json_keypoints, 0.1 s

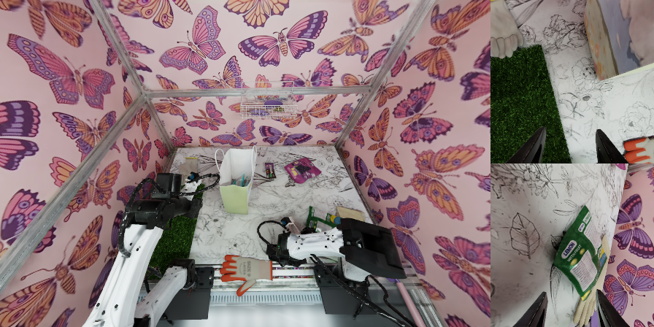R 148 -203 61, 58 -60 -56, 26 -51 82, 46. L 223 270 221, 49 -15 -86, -33 -94 -2, 49. Camera -52 71 797, 63 0 -77, -1 -100 -1
{"right": {"points": [79.3, -130.9, 128.1, 139.8, -185.9, 34.3, 156.8, -219.7, 88.2]}, "left": {"points": [164.6, 287.6, 324.0, 211.9, 237.2, 220.1, 234.5, 302.3, 221.7]}}

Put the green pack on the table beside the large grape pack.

{"right": {"points": [76.2, -130.7, 114.6, 142.5, -193.3, 30.1, 158.6, -219.6, 87.2]}, "left": {"points": [161.9, 286.6, 314.6, 203.7, 234.4, 209.1, 227.6, 299.4, 209.1]}}
